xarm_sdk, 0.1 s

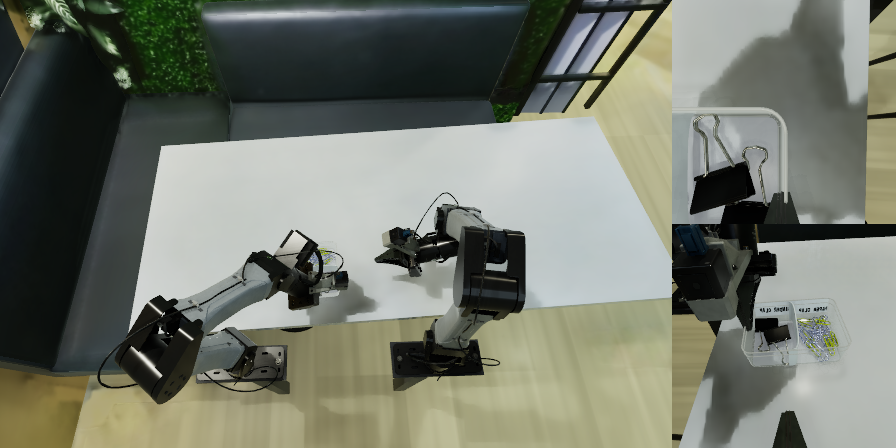R 216 -105 102, -3 92 -39, 100 2 -2, 0. L 154 49 40, 4 -39 -92, -100 -6 -2, 2. Camera -134 -10 965, 46 1 -89, -2 -100 -2
right.set_servo_cartesian([215.8, -105.4, 101.5, -176.6, -67.0, 88.1])
right.set_gripper_position(0)
left.set_servo_cartesian([153.9, 49.1, 40.2, -178.9, -23.1, -87.1])
left.set_gripper_position(17)

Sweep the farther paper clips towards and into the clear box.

right.set_servo_cartesian([215.9, -105.3, 101.7, -176.6, -67.1, 88.1])
left.set_servo_cartesian([151.2, 45.8, 39.0, -180.7, -24.4, -87.4])
left.set_gripper_position(0)
